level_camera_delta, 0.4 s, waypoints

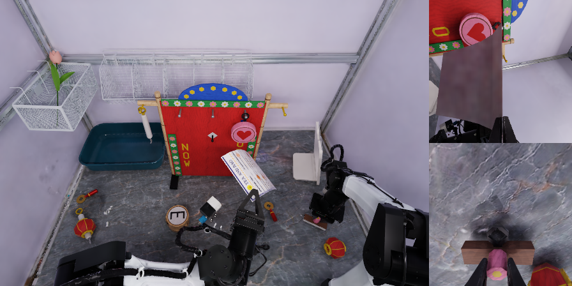R 380 768 334, -1 100 0, 88 1 -48, 18. L 107 501 277, 30 -22 93, 4 -97 -24, 1. Camera 817, 1 75 67, 100 -2 0

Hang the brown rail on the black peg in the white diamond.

R502485504504499498486 L500500500500500500499
